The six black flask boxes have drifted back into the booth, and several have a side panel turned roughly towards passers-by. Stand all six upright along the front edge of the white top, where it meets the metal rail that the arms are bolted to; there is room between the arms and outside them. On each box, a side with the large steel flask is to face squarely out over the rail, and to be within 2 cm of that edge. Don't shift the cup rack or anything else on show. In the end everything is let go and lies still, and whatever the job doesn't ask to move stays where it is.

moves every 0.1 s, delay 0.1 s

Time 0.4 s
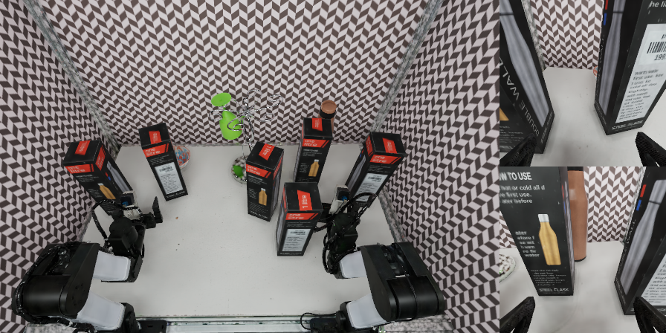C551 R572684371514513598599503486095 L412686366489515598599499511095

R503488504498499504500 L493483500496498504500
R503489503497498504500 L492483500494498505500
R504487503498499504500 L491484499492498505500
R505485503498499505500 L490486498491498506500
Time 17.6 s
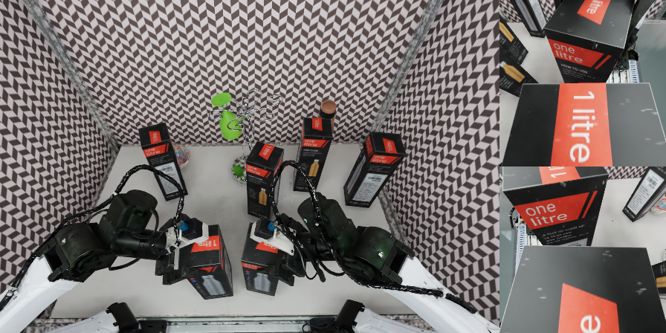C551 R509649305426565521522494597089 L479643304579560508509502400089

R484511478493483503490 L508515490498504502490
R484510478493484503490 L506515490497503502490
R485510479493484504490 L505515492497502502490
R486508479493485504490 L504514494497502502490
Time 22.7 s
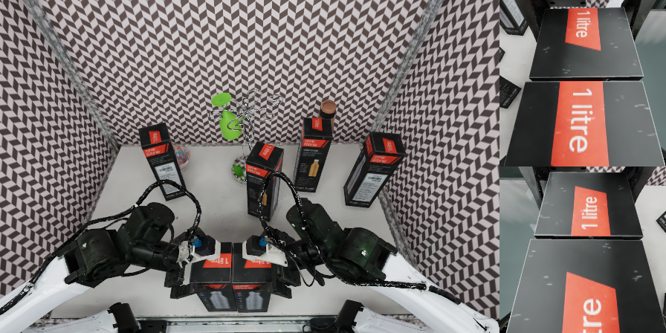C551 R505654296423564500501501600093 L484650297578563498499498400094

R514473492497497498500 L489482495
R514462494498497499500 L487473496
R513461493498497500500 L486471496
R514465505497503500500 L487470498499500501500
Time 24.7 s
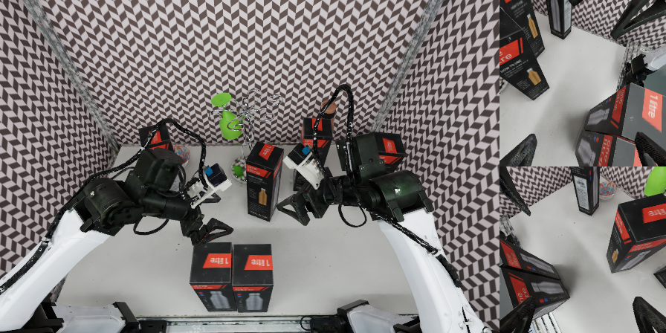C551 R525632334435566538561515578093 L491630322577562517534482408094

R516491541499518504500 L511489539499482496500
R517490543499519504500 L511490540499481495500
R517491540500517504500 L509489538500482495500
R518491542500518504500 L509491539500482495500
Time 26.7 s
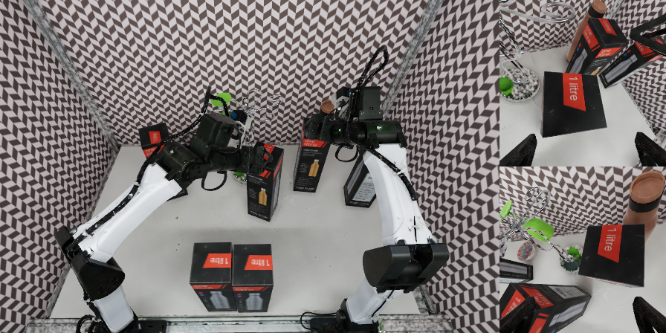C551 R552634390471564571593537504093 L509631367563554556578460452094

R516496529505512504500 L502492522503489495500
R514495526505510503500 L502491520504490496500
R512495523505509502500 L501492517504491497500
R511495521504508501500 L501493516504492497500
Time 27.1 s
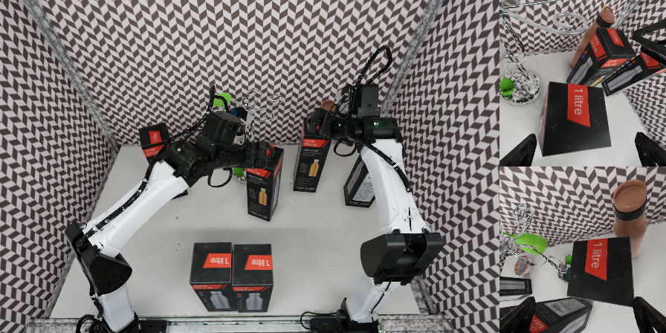C551 R555635397476563574591541495093 L510632371560553560580457457094

R510495519504507501500 L500494515503492498500
R510495519504506501500 L501494514503493498500
R510496518504506501500 L501494514503493498500
R510496518504506501500 L501495513503494498500
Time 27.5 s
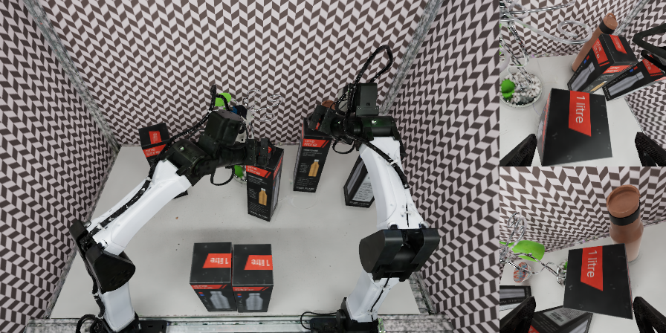C551 R556635400479563575590542491093 L510631373559552562581456460094

R509496516504505500500 L500495511503494498500
R508494513504504500500 L500494510503495499500
R507493512504503500500 L499493509504495499500
R507493511504503499500 L499494509504496499500
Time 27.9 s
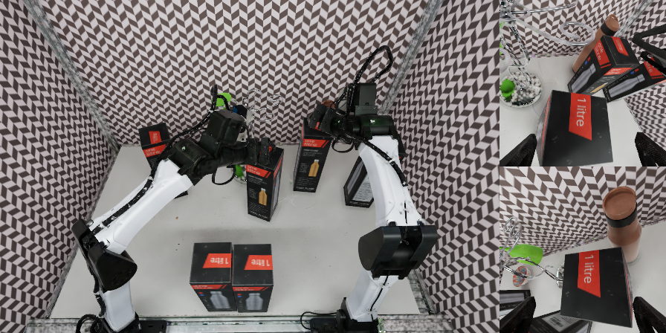C551 R557636401480563575590543488093 L511632374558552563581455462094

R507494511504503499500 L499495508503496499500
R506495511504503499500 L500496507503497499500
R505496509503502499500 L500498505502497500500
R504496506 L500498503
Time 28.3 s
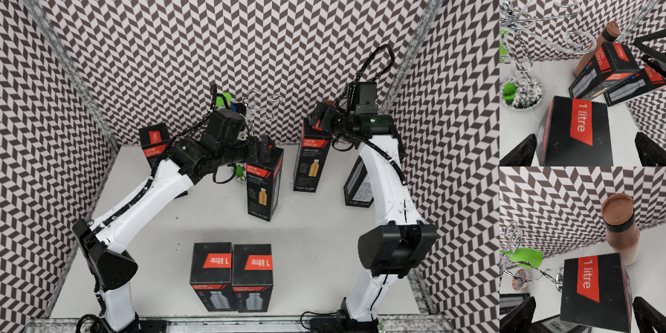C551 R558635403481561577590543488093 L510631376557550565582456463094

R502497503
L501498499
L501499498
L501500498
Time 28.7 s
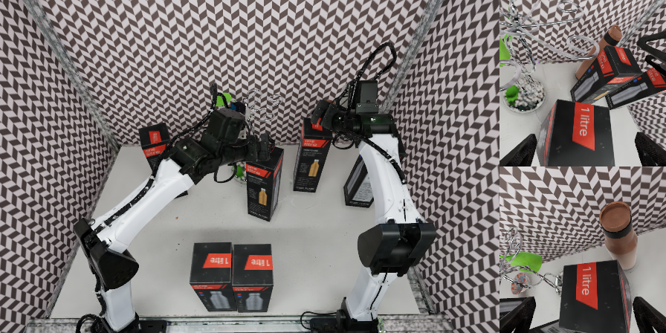C551 R559634404483560578590543487093 L510630377555549567582456464094

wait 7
R500502502501500500500 L503502501500502499500
R501504505503499500500 L505505502501503498500
R502510508 L506511505501503498500
R502515509 L505518508
R502513507502500500500 L503518507500501500500
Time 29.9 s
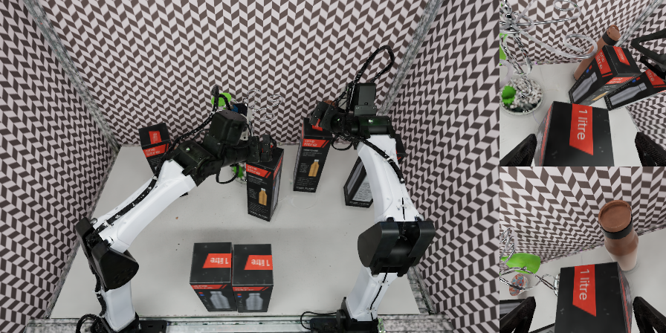C551 R559637406483560578590543487093 L512632377557548567582456463094

R502511506 L502516506500500501500
R499511504501501499500 L503515502500500502500
R497508501500501498500 L504515500500500504500
R492503500500501497500 L506514499500500506500
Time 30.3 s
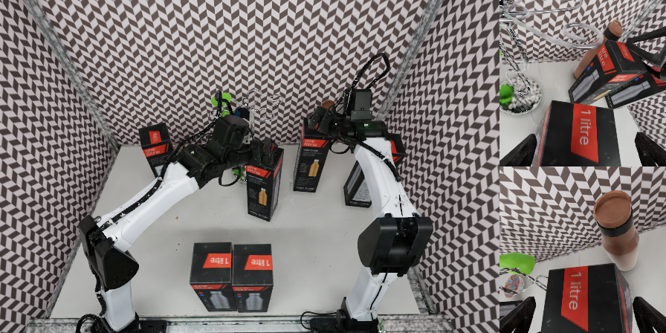C551 R560642408483560578590542487093 L513636378557548566581455463094

R489503500500501495500 L509513497501500507500
R488505499499500493500 L507513498502500509500
R492505499498499492500 L502510499503500511500
R498506499498500490500 L498507501504499512500
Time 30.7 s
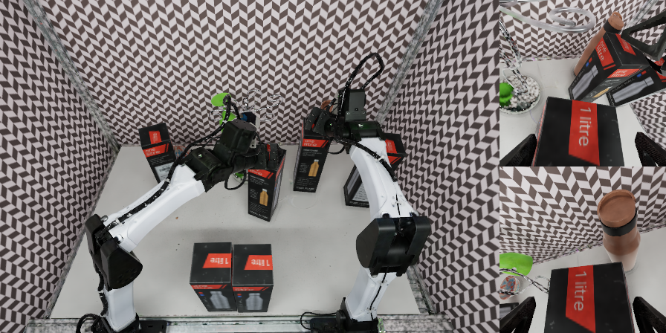C551 R557643408487560579591538486093 L516639377555550567583459462094

R498506499498499489500 L497506501505500513500
R496506499497499487500 L497508501505500515500
R497506499497499486500 L496511501505500516500
R498506499497499485500 L497511501505499517500
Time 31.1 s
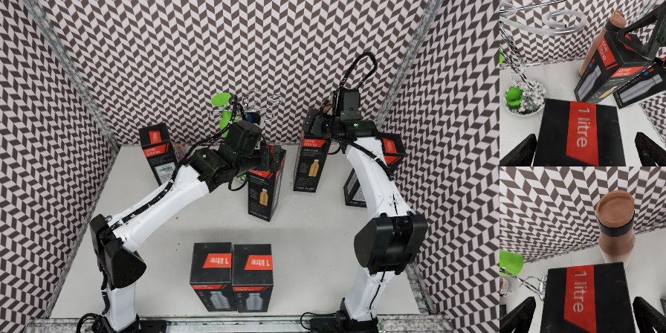C551 R557644408493562578594530485093 L517638377551551569586468460094

R498506498497499484500 L496512501505499518500
R498506499497499483500 L496511501506499518500
R498506499498499483500 L496511502506500518500
R498507500499499483500 L497512502507500517500
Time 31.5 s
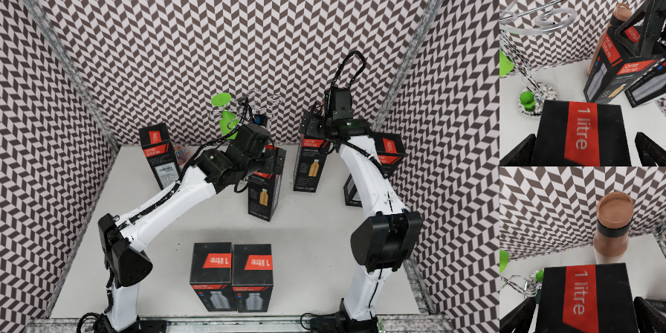C551 R557646408501564577597516485093 L518640377544553573589482459094

R497507502499498484500 L498514503507500516500
R499514502499498487500 L497517503505500512500
R501519503499498491500 L495521504503500509500
R502521502499498494500 L495523505501500506500
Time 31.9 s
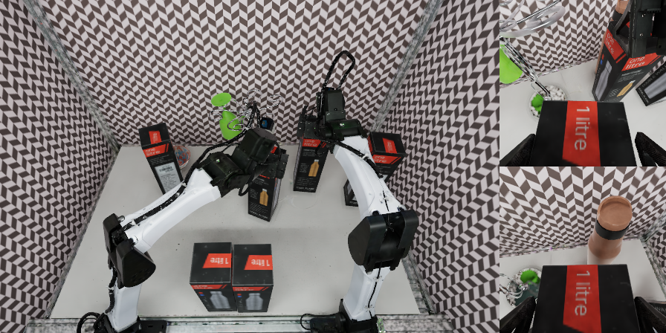C551 R557647408509563577599504485093 L518642377539553575591494458094

R501512501500499496500 L494514504501500504500
R501505500 L494504503
R501502499502499499500 L493502503
R500506496500499499500 L493504502501500502500
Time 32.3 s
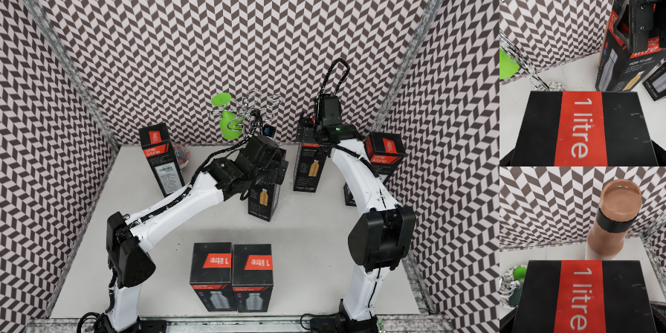C551 R558653409510564576599501486093 L518649377537555575591497458094

R500504495 L492503500
R499502495500499500500 L492500500500500501500
R499501494 L492500499
R499501494 L492498499
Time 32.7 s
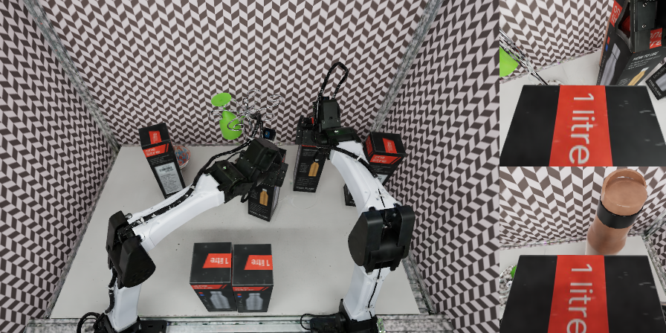C551 R558655409510565576599500486093 L518651377536556575591498458094

R499501494 L492498499
R499501494 L492498499
R499501494 L492498499
R499501494 L493498499
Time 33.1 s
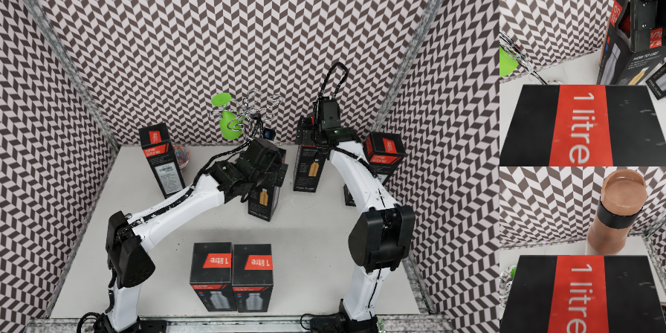C551 R558655409510565576599500486093 L518652377536556575591498458094

R499501495 L494496499
R499499497 L495494500
R499498498 L496495500
R499497498 L496497500
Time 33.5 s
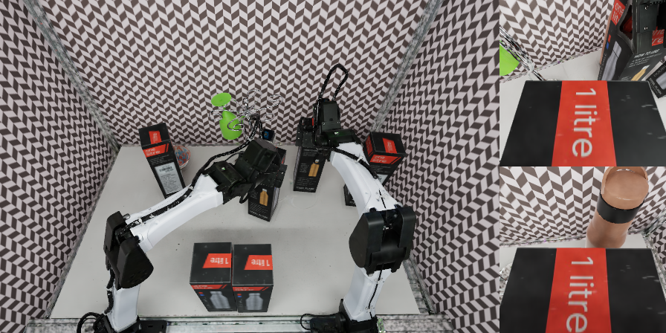C551 R558656408510565575599500486093 L517651377536556575591498458094

R499497498 L498501500
R500497499 L499503500
R500497499 L500504500
R500498500 L500503500
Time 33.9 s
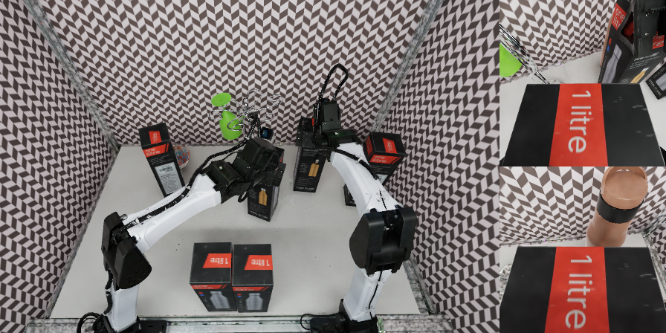C551 R558656408510565575599500487093 L517650377536555575591498458094

L500503500
L500503500
L500502500
hold
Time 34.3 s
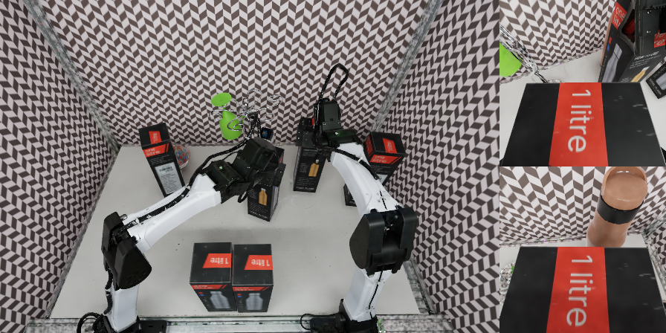C551 R558656408510565575599500487093 L517650377536556575591498458094

hold
R500500500500500500474 L501501500500500500474
R500499500500500500474 L501501500500500500474
R500499500500500500479 L501501500500500500479
R500499500500500500479 L501501500500500500480
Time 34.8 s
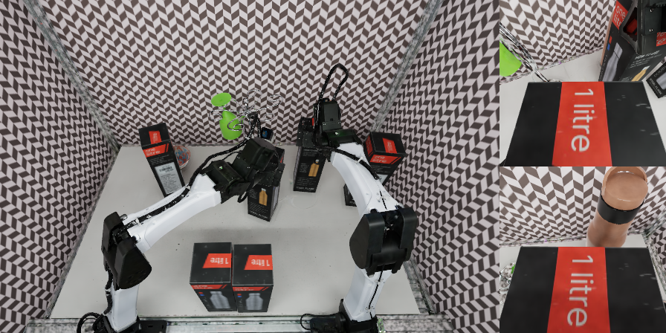C551 R558656408510565575599500487089 L516650377536556575591498458089

R500500500500500500480 L501501500500500500480
R500493500 L501494501
R500486500 L500488501
R500478500 L500479500
R500470503 L501472501
R499472508505501500490 L502473503
R499475511507501500490 L503474504504499496490
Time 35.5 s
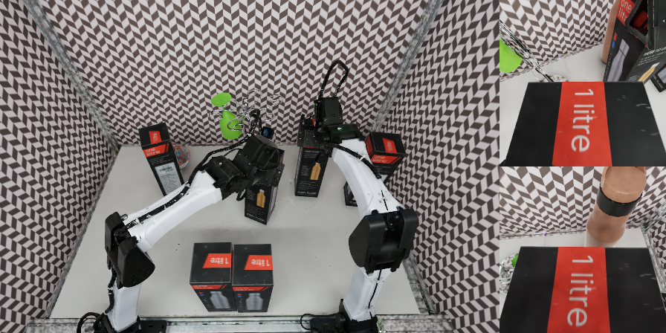C551 R558654404509570571599499488089 L516650375534561572590500457089

R500481512508501500490 L504475505505499495490
R500483513508501500490 L505474507506499494490
R500482514509501501490 L506474507506499493490
R500481515509501501490 L506474508507499493490
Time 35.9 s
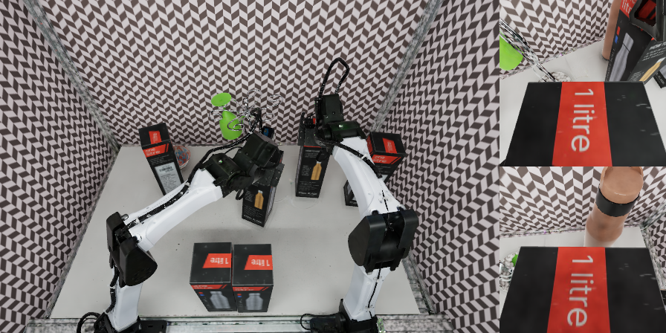C551 R558653404510571570599499488089 L515650375533563570590501457089

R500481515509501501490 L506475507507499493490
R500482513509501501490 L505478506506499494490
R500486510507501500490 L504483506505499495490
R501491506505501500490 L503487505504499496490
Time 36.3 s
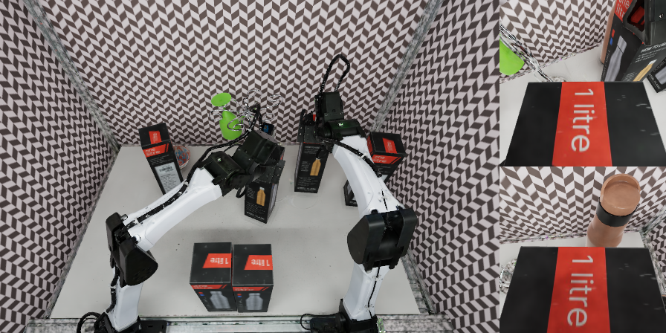C551 R557650406509568573599500488089 L516646376535560572590499457089

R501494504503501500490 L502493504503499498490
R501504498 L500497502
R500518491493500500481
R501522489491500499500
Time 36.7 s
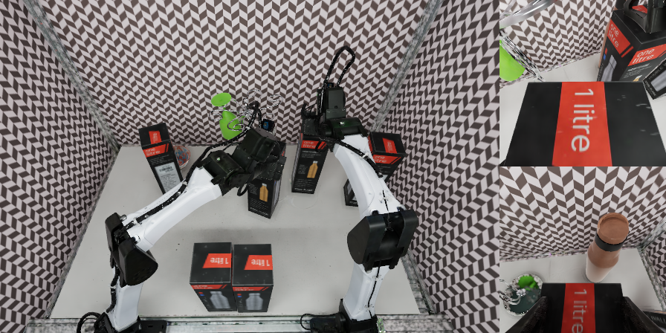C551 R557643411510559580599502487069 L517643377537557574590498457089

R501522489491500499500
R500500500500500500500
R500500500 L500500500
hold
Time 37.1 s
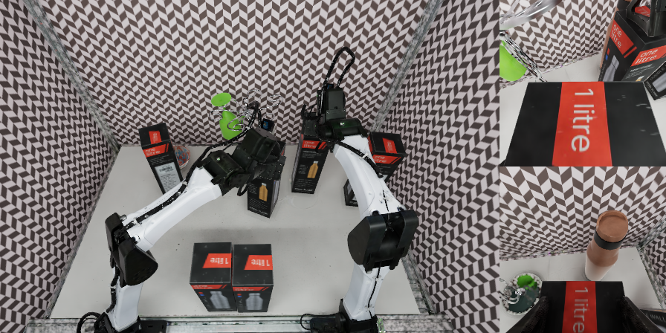C551 R558643410510559580599501487068 L517643377536556574591498458089

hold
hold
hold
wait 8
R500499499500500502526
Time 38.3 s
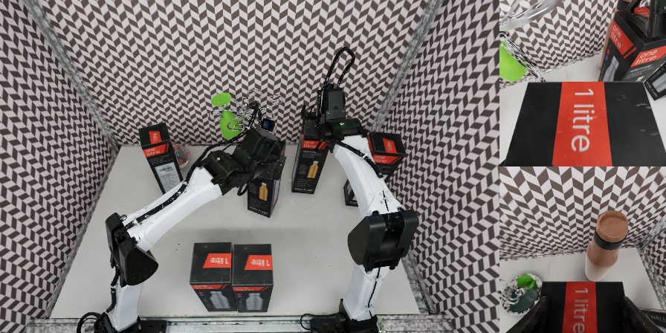C551 R558643410510559580599501487068 L517643377536556574590498457089

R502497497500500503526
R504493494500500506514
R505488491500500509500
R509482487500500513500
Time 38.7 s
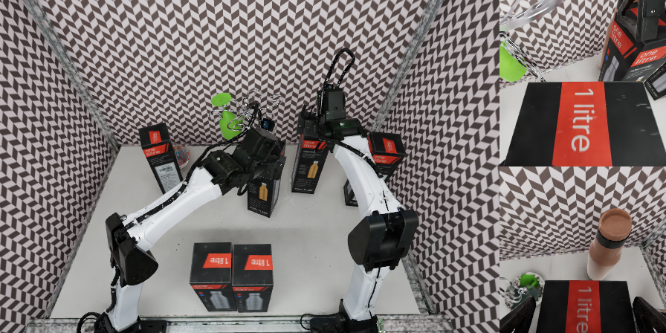C551 R557644410507560580599504488093 L517643377536556574590498457089

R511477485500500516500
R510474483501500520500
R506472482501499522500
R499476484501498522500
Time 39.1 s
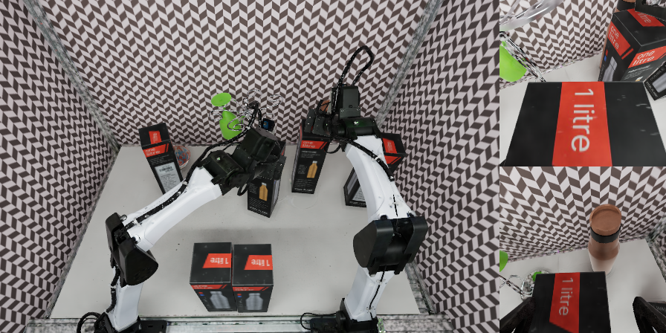C551 R561640406500562579597518486093 L517643377536556574590498457089

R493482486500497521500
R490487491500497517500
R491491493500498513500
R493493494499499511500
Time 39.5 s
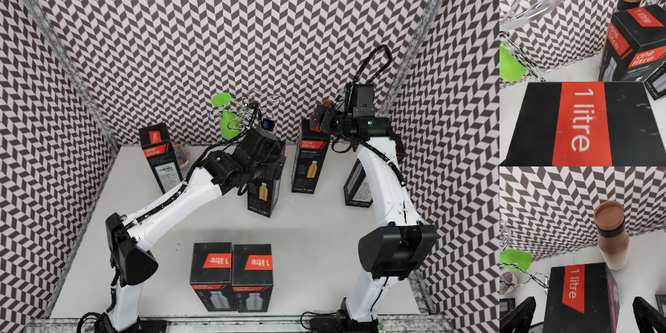C551 R560636403487561578593535488093 L517643377536556574590499457089

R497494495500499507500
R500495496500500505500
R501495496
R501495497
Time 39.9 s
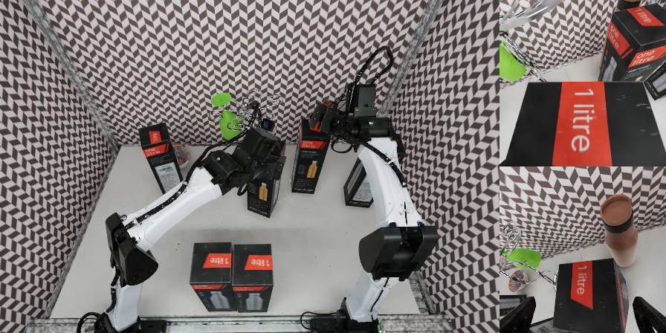C551 R558636402483560578590541488093 L517643377536557574590499457089

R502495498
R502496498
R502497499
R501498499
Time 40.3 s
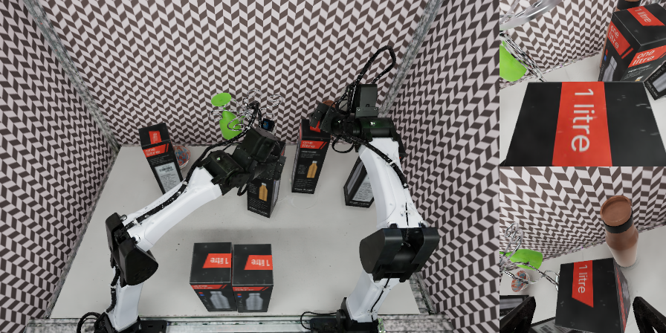C551 R558635402482560578590543488093 L517643377536557574590499457089

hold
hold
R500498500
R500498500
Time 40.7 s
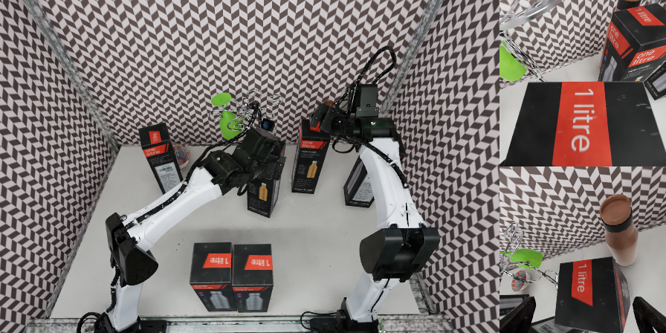C551 R558635402482560578590543488093 L517643377536557574590499457089

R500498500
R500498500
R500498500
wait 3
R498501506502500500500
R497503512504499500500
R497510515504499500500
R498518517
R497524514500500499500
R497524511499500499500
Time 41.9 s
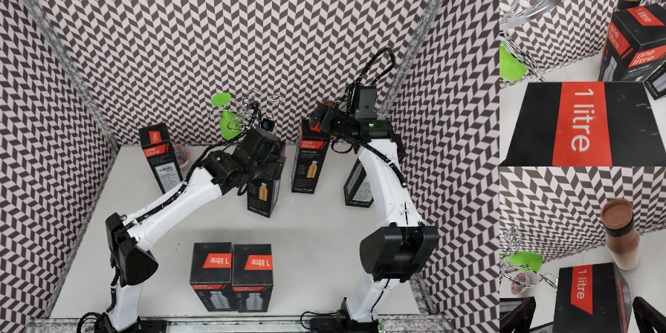C551 R558637404482558579590543489093 L517643377536557574590499457089

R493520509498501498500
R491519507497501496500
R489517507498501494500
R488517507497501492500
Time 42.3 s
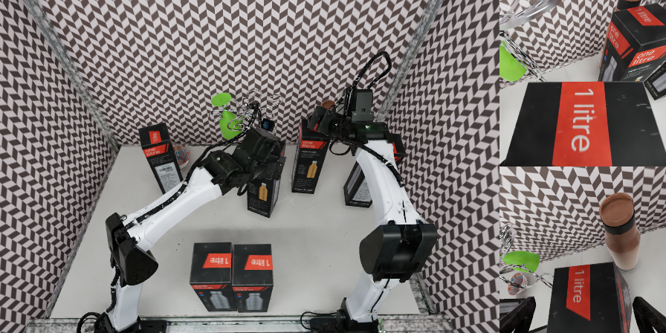C551 R557639404483559579590542489093 L517643377536557574590499457089

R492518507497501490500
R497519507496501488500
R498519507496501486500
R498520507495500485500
